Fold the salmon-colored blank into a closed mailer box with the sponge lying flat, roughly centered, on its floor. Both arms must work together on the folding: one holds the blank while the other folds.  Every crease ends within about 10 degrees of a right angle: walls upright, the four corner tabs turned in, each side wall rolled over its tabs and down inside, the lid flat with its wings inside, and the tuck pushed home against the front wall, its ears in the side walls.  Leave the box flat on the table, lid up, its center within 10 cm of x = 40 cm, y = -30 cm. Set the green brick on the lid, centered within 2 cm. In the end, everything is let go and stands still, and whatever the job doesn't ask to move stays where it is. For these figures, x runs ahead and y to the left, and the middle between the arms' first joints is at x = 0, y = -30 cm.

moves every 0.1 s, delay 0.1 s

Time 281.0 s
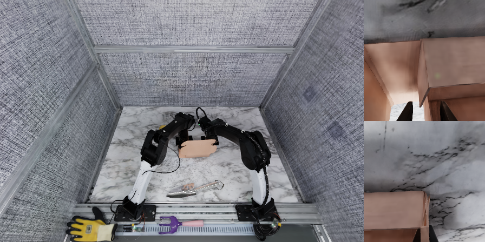C550 R541717373500600508600500506005 L506714364512596474599490508030

hold
L497497507508499500500
L493495515515498501500
L492492525522498503500
L495484538529497504500
L499483536525497502500
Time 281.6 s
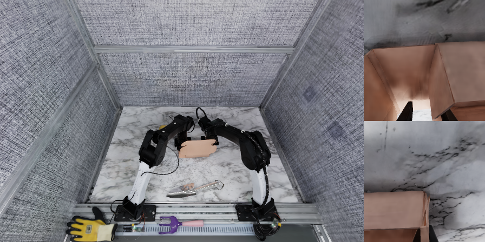C550 R541717373500600508600500506005 L503716365509598483599492506030

L501486527518497502500
L502490518512498501500
L502491512509498501500
L504491510507498500489
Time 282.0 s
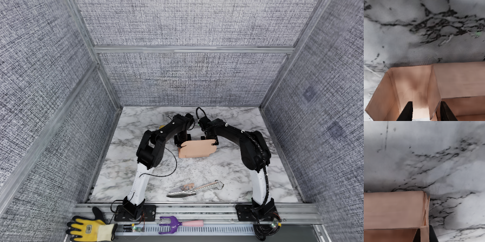C550 R541717373500600508600500506005 L503715370508599493600493507030

L506491508506498500489
L507491507505499499482
L508491506505499499487
L508491506505500499495
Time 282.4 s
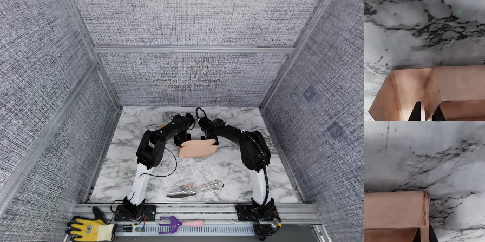C550 R540717373498600509600501507005 L503715371508600495599493508004

R503500498 L506491507505499500500
R503500498 L505491507505499500500
R503500498 L505491507505499500500
R503500498 L505491507504500499519
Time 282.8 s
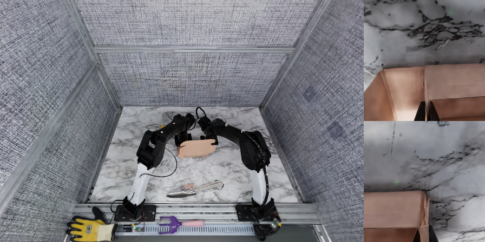C550 R540717373498600509600501507005 L503715371508600495599493508004

R503500498 L505491507504500499519
R503500498 L504493505504500499510
R503500498 L503495502
R502500499 L502497500
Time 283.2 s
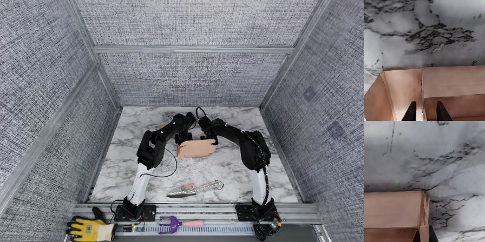C550 R541717373499600508600501507005 L504713372508600498599493508022

L501497500
L500496501
L499496501
L498486500
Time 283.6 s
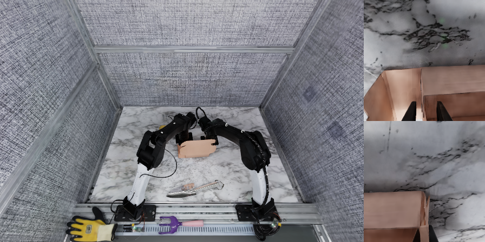C550 R541717373499600508600500507005 L505712372508600499599492508022

L497476499
L489474497500500503508
L483477495500500505508
L478485492499500506500
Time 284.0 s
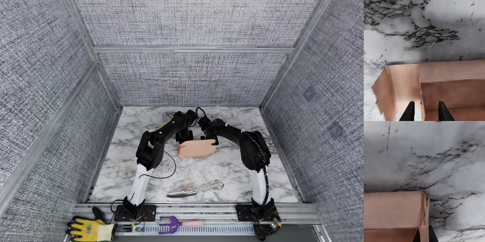C550 R541717373499600508600500507005 L504706373508600502599492508030

L481493493499500506500
L482500494498500505500
L481506494498500505500
L481508495497500505500
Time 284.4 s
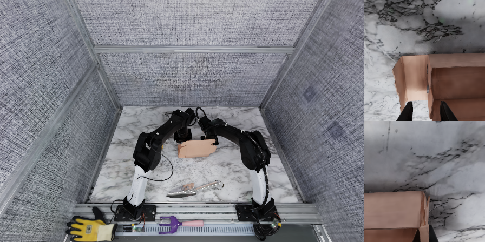C550 R541717373499600508600500507005 L501703371505600503600495508030

L481507496498500505500
L482505498499501504500
L482505498499501504500
L485505500500501503500
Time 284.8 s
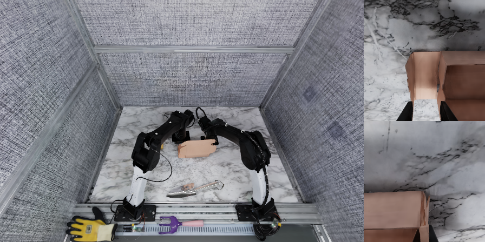C550 R541717373499600508600500507005 L497704369501600502600499508030

L489505501
L491505501
L493504501
L493504501
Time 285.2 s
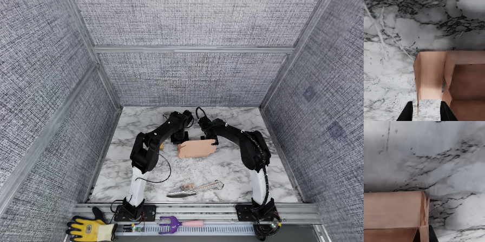C550 R541717373499600508600500507005 L496704369500600503600500508030

L493504501
L494503501
L496502501
L498502500
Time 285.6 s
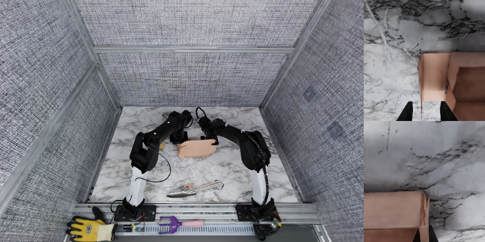C550 R541717373499600508600500507005 L495704370499600503600500508030

L500502499
hold
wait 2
L498510500
L496519500
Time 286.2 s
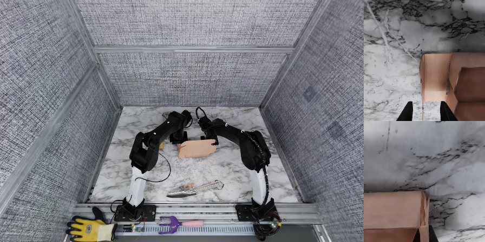C550 R541717373499600508600500507005 L494705370499600502600501507030

L496526499
L498527501
L501518504
L503510506
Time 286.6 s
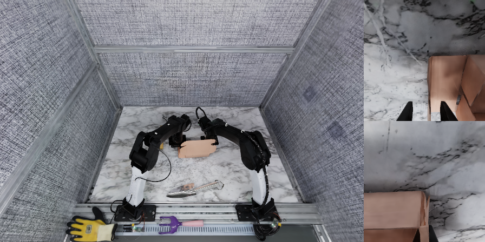C550 R541717373499600508600500507005 L492713368498600500600502507030

L503503506502499499481
L502502504501499499481
L501502502500499500489
L501502502
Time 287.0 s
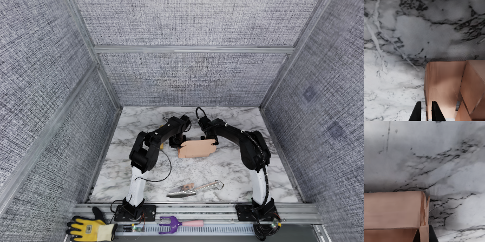C550 R541717373499600508600500507005 L493713369499600502600501507011

L500502502
L501502502
L500502502500500500489
L501502502500500500490
L501502502
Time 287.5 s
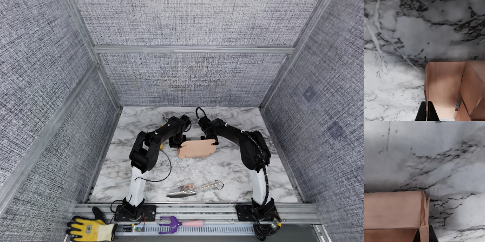C550 R541717373499600508600500507005 L493713369499600502600501508002

L501502501
L501502501
hold
hold
L502497500499500502499
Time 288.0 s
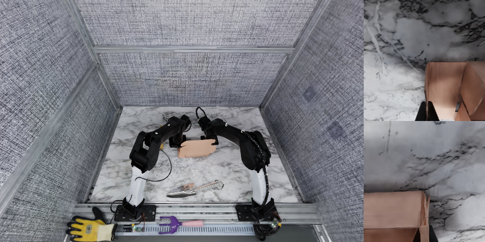C550 R541717373499600509600500507005 L493714369499600502600501508002

L504493500499500504499
L505490500499500506499
R500501497 L505488498500499508499
R501501496 L505490497500499507499
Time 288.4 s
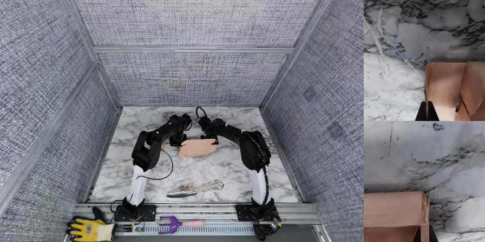C550 R541717374499599510600500506005 L493712371494600501600506507002

R500501495 L505492496500498506499
R500501495 L504495496500498504499
R500501496 L503497496500498503499
R500501496 L503498497501498502519
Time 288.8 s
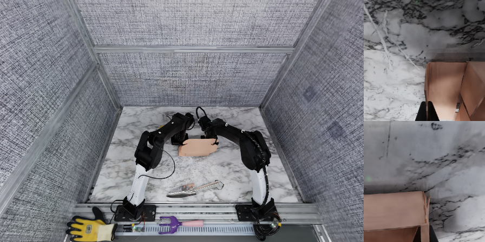C550 R541717374500600510600500506005 L494710371490599500599510507002

R500501497 L503499498501498501519
R500501498 L503499498501499501514
L502499497
L502499497
